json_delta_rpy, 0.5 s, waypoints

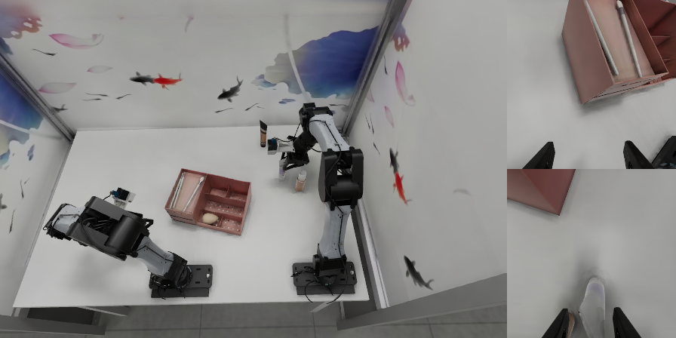R 363 -124 115, -8 46 -88, 100 8 -5, 40. L 161 347 113, 46 -61 -64, -50 -78 38, 60. Camera -191 -20 990, 52 1 -85, -2 -100 -2

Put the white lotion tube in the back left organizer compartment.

{"right": {"position": {"x": 1.5, "y": 3.9, "z": 4.2}, "rotation": {"roll": 0.2, "pitch": -2.3, "yaw": 0.4}, "grip": 0.37}, "left": {"position": {"x": -0.1, "y": -0.2, "z": 0.0}, "grip": 0.64}}
